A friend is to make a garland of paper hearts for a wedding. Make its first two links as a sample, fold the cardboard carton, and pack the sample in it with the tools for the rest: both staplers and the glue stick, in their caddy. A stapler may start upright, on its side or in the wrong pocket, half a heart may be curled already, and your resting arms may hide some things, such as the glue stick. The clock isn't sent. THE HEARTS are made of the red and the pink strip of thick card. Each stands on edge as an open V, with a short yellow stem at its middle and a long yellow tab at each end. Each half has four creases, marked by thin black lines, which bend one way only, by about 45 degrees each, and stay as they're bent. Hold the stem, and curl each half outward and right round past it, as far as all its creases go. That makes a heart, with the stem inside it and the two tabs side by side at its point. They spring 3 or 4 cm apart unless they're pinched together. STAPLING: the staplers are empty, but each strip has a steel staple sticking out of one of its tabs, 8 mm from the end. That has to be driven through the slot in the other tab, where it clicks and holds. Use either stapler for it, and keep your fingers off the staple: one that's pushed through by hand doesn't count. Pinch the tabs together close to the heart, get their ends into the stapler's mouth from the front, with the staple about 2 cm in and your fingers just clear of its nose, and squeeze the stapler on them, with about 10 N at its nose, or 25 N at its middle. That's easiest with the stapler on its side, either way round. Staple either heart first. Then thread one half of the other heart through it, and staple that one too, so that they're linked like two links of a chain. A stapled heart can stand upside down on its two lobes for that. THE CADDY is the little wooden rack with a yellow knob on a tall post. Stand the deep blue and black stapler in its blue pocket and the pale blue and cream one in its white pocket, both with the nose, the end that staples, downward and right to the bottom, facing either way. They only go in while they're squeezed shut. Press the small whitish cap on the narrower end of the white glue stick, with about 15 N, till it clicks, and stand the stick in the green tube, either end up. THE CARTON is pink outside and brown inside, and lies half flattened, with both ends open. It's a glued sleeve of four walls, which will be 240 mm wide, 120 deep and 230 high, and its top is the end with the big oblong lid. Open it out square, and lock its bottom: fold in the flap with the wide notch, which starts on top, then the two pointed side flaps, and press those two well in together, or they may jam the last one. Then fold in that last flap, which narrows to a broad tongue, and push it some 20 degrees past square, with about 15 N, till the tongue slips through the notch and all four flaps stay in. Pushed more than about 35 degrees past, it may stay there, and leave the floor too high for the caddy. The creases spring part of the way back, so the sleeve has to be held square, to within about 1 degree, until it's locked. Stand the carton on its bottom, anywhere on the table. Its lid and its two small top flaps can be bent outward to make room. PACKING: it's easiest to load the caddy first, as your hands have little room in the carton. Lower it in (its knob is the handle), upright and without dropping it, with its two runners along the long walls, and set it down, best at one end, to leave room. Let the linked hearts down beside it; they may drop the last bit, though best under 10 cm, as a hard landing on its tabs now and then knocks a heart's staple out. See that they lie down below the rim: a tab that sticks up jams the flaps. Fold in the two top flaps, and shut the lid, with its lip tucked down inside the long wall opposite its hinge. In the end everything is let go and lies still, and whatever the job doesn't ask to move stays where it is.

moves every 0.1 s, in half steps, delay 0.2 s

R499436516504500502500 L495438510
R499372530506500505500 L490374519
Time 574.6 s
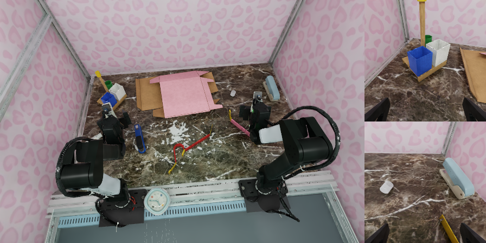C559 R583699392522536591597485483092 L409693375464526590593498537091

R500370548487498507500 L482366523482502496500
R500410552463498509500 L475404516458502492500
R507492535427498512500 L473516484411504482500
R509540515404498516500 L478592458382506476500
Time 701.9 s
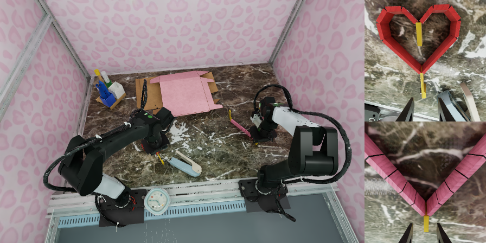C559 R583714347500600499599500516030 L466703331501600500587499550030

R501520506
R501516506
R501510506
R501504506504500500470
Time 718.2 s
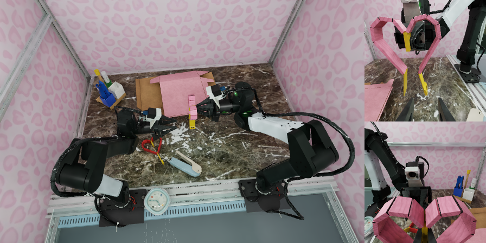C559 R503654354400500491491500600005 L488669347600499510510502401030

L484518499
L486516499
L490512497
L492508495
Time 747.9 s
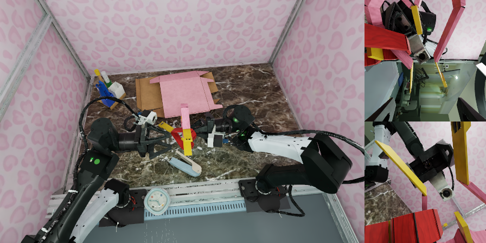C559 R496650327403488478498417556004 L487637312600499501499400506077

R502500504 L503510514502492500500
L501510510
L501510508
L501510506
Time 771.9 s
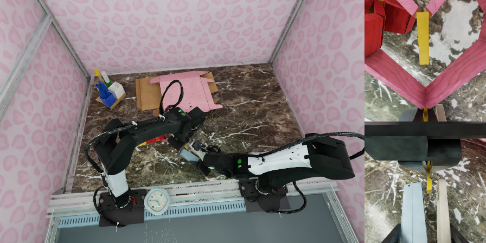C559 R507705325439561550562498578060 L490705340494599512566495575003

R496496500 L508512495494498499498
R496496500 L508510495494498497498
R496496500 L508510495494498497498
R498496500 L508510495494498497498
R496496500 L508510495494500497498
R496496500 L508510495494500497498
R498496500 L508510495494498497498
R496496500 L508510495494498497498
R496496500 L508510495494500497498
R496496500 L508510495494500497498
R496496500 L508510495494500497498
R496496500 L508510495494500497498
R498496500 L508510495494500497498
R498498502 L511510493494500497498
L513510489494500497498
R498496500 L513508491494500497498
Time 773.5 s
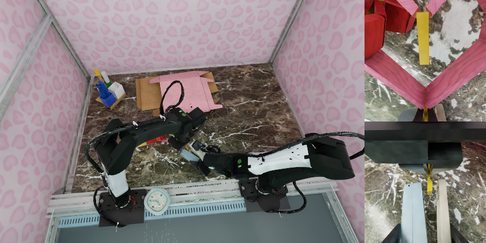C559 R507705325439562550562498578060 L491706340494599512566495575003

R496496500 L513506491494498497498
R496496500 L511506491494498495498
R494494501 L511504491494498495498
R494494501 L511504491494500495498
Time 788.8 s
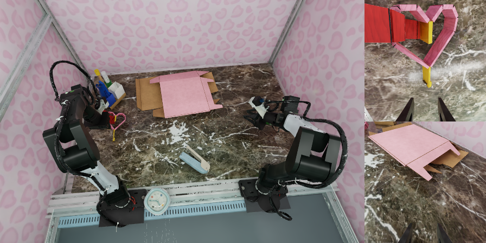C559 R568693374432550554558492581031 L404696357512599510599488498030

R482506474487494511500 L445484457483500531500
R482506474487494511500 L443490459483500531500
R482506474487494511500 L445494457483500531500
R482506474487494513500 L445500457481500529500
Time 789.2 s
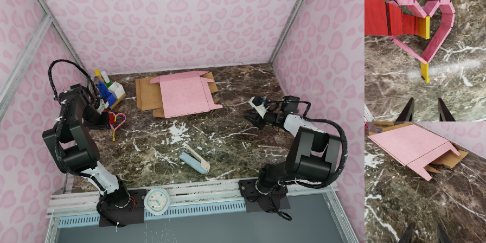C559 R568693374432550554558492581031 L404695355513599508599487499030

R482506474487494513500 L446504455479500528500
R484506477489494511500 L445504457479500528500
R486506479489496509500 L445500457481500529500
R486506479489496509500 L445496459483500531500
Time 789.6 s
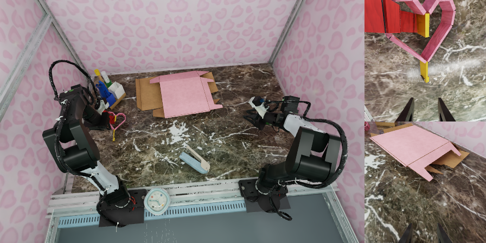C559 R567693374431549553558493581031 L405696355514599507599486499030

R486508479489496509500 L443494459483500531500
R486508479489496509500 L443492459483500531500
R486508479489496509500 L443492461485502531500
R488506479489496509500 L443492461485502531500
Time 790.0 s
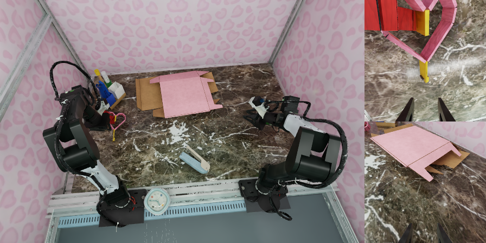C559 R567693374431549553558493581031 L405697355514599506599486499030

R488506479489496509500 L443492461485500531500
R488506481489496507500 L443492461485500531500
R489506483491496507500 L443492461485500531500
R491506485492496505500 L443492461485500531500
R491504485494496505500 L443492461485500531500
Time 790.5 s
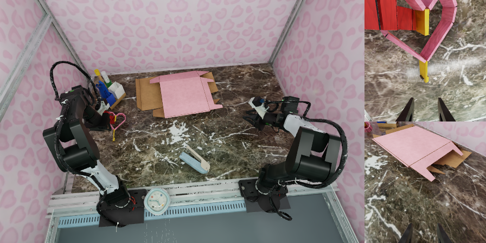C559 R567693373430549552557495582031 L405697354514599506599486499030

R491504487494498505500 L445490463485502531500
R491504487494498505500 L452490470487504529500
R491504487494498505500 L460490476490504525500
R491504487494498505500 L464490481492502525500
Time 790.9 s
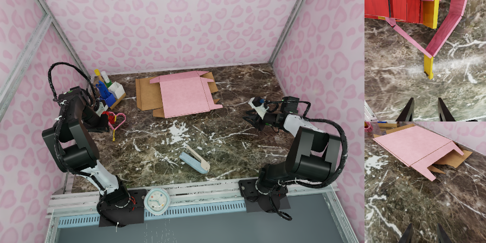C559 R567694373430549552557495582031 L403697352512599503599488500030

R491502487494498505500 L463490483492502523500
R493502489494498505500 L463490483494502524500
R493502489494498505500 L463490483494502524500
R493502489494498505500 L463490483494502524500
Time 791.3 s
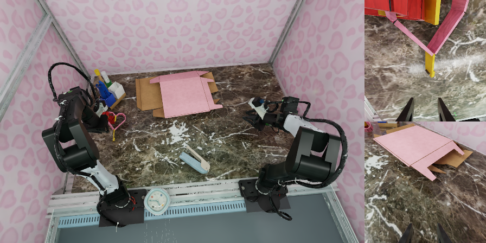C559 R567694373430549551557496582031 L402697352511599502599489500030

R493502489494498505500 L465490483494502524500
R493502489494498505500 L465490483494502524500
R493502489494498505500 L465490485494502524500
R495502492496498504500 L465488485494502524500
R497502494 L463488485494502524500
R498502496 L463488485494502524500
R498500498 L465488485494502524500
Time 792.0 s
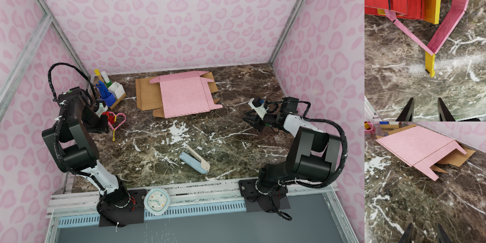C559 R566694372429549550557498582031 L402697352511599502599489499030

L465488485494500524500
L497480470495524534509
L528470452496548542509
L563472447496568542513
L578476459499578538509
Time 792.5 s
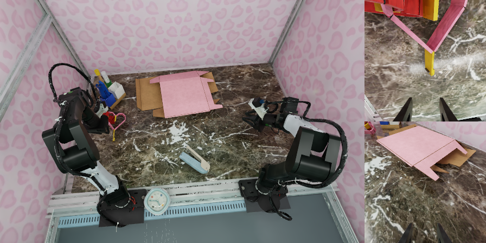C559 R566694371429549550557499582031 L404697350510600501599490495036

L580492463497580534513
L580500463495580532509
L579498465497578530513
L581494471501578530509
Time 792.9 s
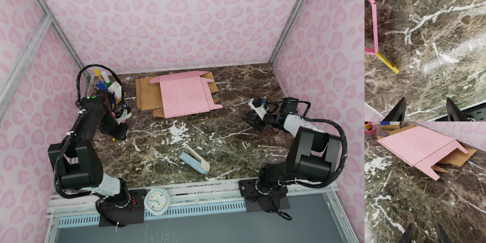C559 R566694371428549549557499582031 L425695343503600500589497455052

L586496481503576530513
L589498492505576531509
L591498494508576529513
L595496498512574527509
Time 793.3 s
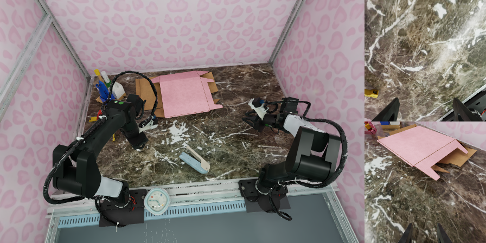C559 R566694371428549549557500582031 L446695337500600498561499420069

L598490502516576523513
L602486503518576522508
L604488505520576522500
L606490503520578522500
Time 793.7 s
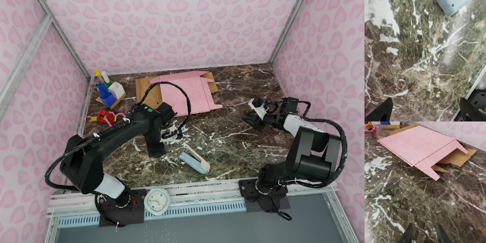C559 R566694371428549549556499583031 L467696331496600497522498402086

L606492503522578520500
L608492503522580520500
L610490505525580518500
L612490506525582518500
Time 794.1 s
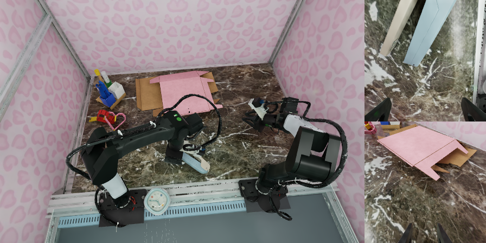C559 R566694371428549549556499583031 L489697325493600500480499402087

L588490510525568516500
L563490515525556516500
L514496521523536518500
L484504525520522520500
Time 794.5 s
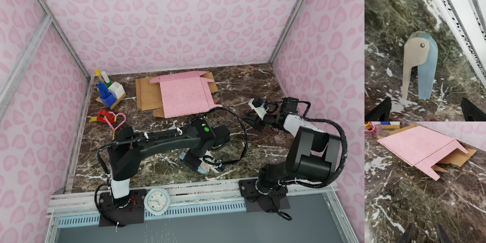C559 R566694371428549549556499583031 L509698319493600505445500417087

L474502528520512520500
L475502530521508516500
L479500530521506514500
L483500531521506514500
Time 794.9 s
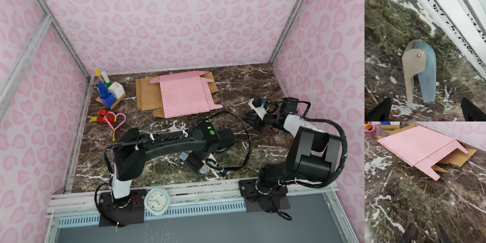C559 R566694371428549549556499583031 L510698318490599506436498423087

L485498533523504512500
L485496533523504512500
L485496533523504512500
L485498531521504512500
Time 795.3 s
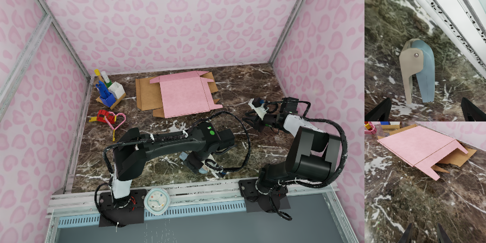C559 R566694371428549549556499583031 L510699318490599506436498423087

L487498531521504512500
L487498531521504512500
L485496531521504512500
L487496531521504512500
L487498531521504512500
L487498531521504512500
L487498531521504512500
L487496531521504512500
L487496531521504512500
L487496529521504510500
L490496527519504510500
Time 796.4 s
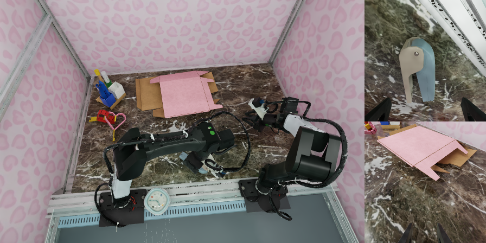C559 R566694371428549549556499583031 L509699318489599507436498423087

L490496527519504508500
L492496525519504508500
L492496525519504508500
L492496525517504508500
L492496525517504508500
L492496525517504508500
L492496525517504508500
L492496525517504508500
L492496527517504508500
L492496523517502508500
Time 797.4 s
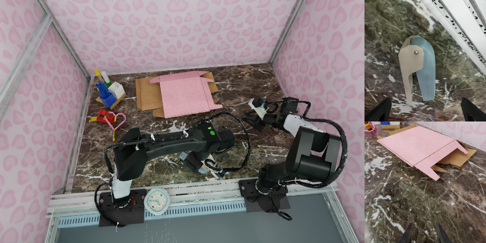C559 R566694371428549549556499583031 L509699319488599508436498423087

L492496519513502507500
L494496518512502505500
L494496518512502505500
L495496516512502505500
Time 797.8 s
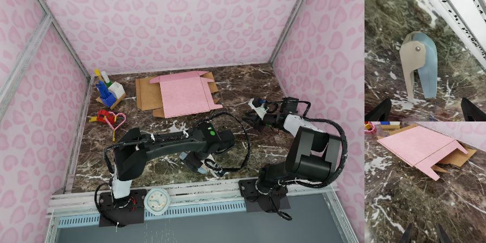C559 R566694371428549549556499583031 L509699320487599510435499424087

L495496516512502505500
L495496516512502505500
L495496516510500505500
L495496516510500505500
L495496516510500505500
L495496516510500505500
L495496516510500505500
L497496514510500503500
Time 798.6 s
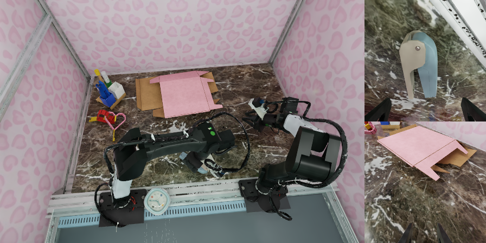C559 R566694371428549549556499583031 L508699320486598511435499424087

L499496510508500501500
L501496506
L504496504
L504496502
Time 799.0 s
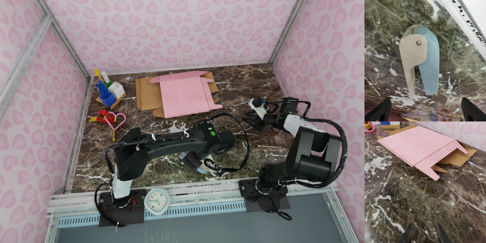C559 R566694371428549549556499583031 L508699321484598514435500424087

L504496502
L504496502
L504496502
L504496502
L504496502
L504496502
L504496500
L504498500
L507522493496500498500
L511546487492500497500
L509546487492500497500
L507558485492500497500
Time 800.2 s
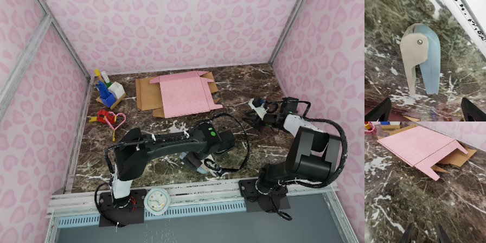C559 R566694371428549549556499583031 L508699322484598515434501425087

L509556487492500495500
L511550487492500495500
L511548491494500495500
L509542491494500495500
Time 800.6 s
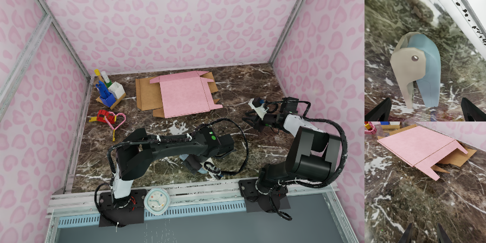C559 R566694371428549549556499583031 L508706321484598514434500425087

L505540492494500495500
L505536492
L505532492
L503532494
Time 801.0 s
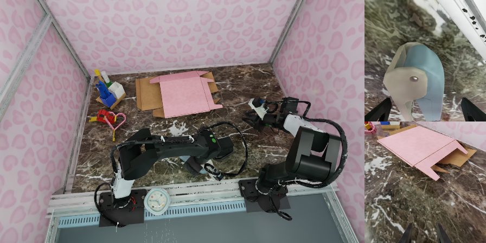C559 R566694371428549549556499583031 L509711320485598513434500425087

L501532494
L499532492
L499526492
L501520494
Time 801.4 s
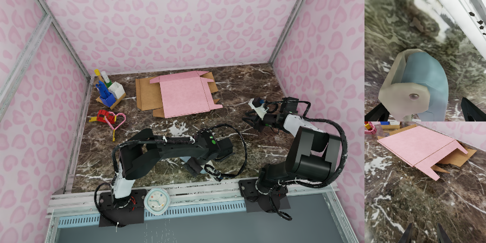C559 R566694371428549549556499583031 L509714320486598513434500425087

L501516494496500500460
L499514492496500500460
L499512492496500500460
L497512492496500502460
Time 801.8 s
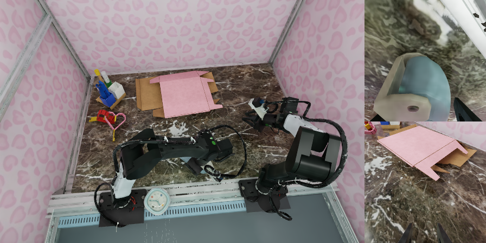C559 R566694371428549549556499583031 L510715320486598513434501425060

L497512492496500502460
L497512492496500502460
L497512492494500501460
L497512492
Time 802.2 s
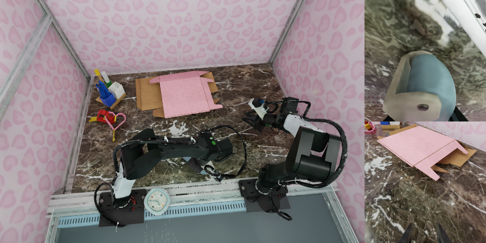C559 R566694371428549549556499583031 L510715321486598513434501425049

L497512492
L497512492
L497512492
L497512492
L497512492
L497512492
L497512492
L497512492
L497512492
L497512492
L497512492
L497512492
L510440499499500490490
L524368504504500480490
L515328509506496480490
L504300522514492479490
L469310537524480480490
L436336547527468484490
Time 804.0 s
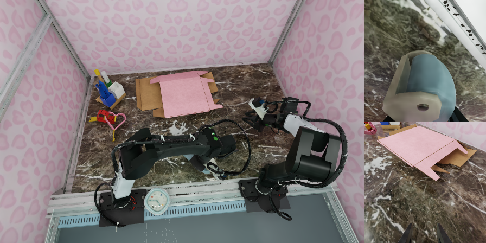C559 R566694371428549549556499583031 L513705320491599510434502425049

L399380572535446485490
L381408596546430484490
L374420614554418479490
L385420623561412473490
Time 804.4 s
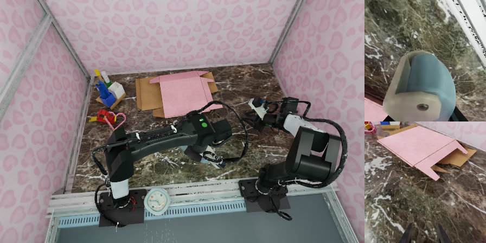C559 R566694371428549549556499583031 L506687325496599515447511416049

L400412630567412466490
L406408632573412464490
L404404632575412464490
L402402632577410465490
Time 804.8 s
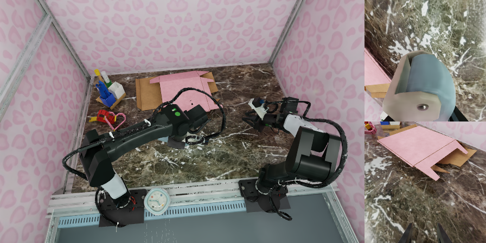C559 R566694371428549549556499583031 L487683339492595530486528405049

L400398630580410463490
L398394630581410465490
L398404630579410469490
L398412632579410473490
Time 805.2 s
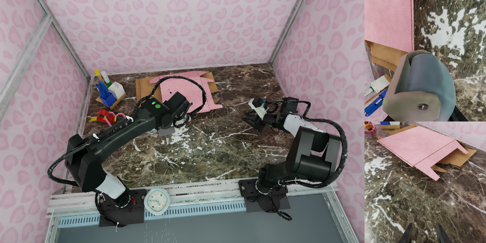C559 R566694371428549549556499583031 L472678355486587546529548418049

L398396634585410469490
L400378638591410468490
L396370634595410468490
L392362629599410470490
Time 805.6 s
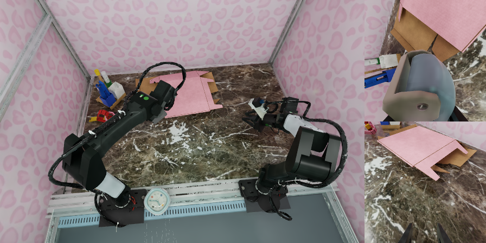C559 R566694371428549549556499583031 L457674371474577558563559450049

L389356625601410471490
L385354619603410473490
L382354612605410475490
L380354606606410479490
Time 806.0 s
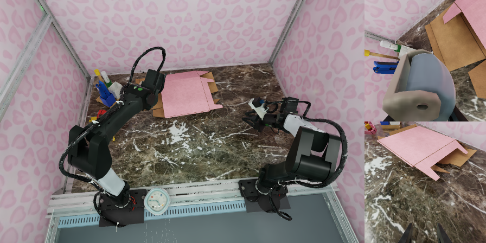C559 R566694371428549549556499583031 L443670388457564564581558496049

L379352598608412481490
L378350592608412483490
L379362578601420489490
L380376568595426492490
